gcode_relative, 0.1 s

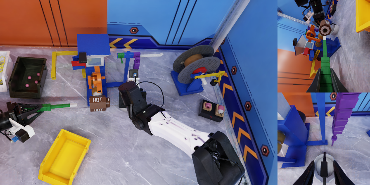R 436 -98 124, 82 3 -58, 2 -100 -3, 40. L 360 236 122, 43 -90 -12, -36 -5 -93, 20. Camera 6 2 847, 50 -16 -85, -9 -99 14

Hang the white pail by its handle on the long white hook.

T1 G91 G1 X0.5 Y0.4 Z0.7 A0.1 B-0.1 C0.1 S35.2
T2 G91 G1 X0.0 Y0.0 Z0.0 A0.0 B0.0 C0.0 S7.2
